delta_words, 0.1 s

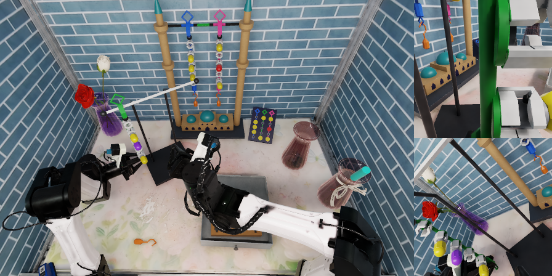R -92 520 398, -39 12 91, 71 68 21, 49. L -276 703 507, 88 0 48, 48 1 -88, 20. Camera 847, -2 76 65, 100 3 0

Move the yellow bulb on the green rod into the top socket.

R left 47 away 9 tipaway 5 ccw 3 tipleft 3 open 1 L right 0 tipaway 0 close 9
